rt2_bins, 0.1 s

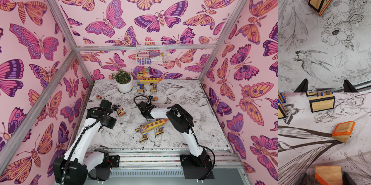R 438 -30 19, 80 -24 -55, -29 -96 0, 49. L 213 264 146, 26 -5 -97, -40 -91 -6, 48. Camera -121 59 908, 62 1 -79, -1 -100 -2

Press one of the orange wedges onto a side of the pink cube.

0 128 128 128 128 128 128 114 128 128 128 128 128 128 118
